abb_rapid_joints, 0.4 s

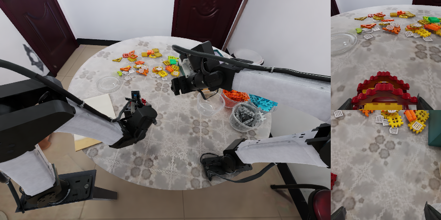R joints 29 72 53 -31 10 11, 315 -167 172, 64 16 -75, 26 -97 1, 91. L joints -63 109 40 35 -57 -30, 302 31 78, 95 -2 -30, -2 -100 1, 71. Camera -79 -1 563, 56 -15 -81, -15 -99 8
T_ROB_R: MoveAbsJ [28.9,72.4,53.2,-31.0,9.8,10.6], vmax, fine, tool0;
T_ROB_R: g_MoveTo 90.6;
T_ROB_L: MoveAbsJ [-63.1,109.2,39.6,35.3,-56.8,-29.9], vmax, fine, tool0;
T_ROB_L: g_MoveTo 70.8;

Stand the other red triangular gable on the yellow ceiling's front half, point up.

T_ROB_R: g_MoveTo 91.4;
T_ROB_L: MoveAbsJ [-63.1,110.1,39.6,35.6,-56.7,-29.6], vmax, fine, tool0;
T_ROB_L: g_MoveTo 66.6;
